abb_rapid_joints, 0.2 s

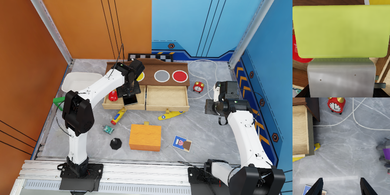R joints -3 66 57 -52 0 2, 281 -317 175, 48 -2 -88, -8 -100 -1, 57. L joints -34 116 105 -69 -13 -48, 379 104 135, 25 10 -96, 29 -96 -3, 75. Camera -134 -26 905, 54 4 -84, 4 -100 -2
T_ROB_R: MoveAbsJ [-3.2,66.0,57.1,-52.1,0.2,1.9], vmax, fine, tool0;
T_ROB_R: g_MoveTo 56.9;
T_ROB_L: MoveAbsJ [-33.5,115.9,104.9,-69.1,-12.7,-48.3], vmax, fine, tool0;
T_ROB_L: g_MoveTo 74.9;

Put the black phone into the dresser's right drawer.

T_ROB_L: MoveAbsJ [-34.0,114.9,106.3,-68.9,-12.0,-42.1], vmax, fine, tool0;
T_ROB_L: g_MoveTo 33.5;
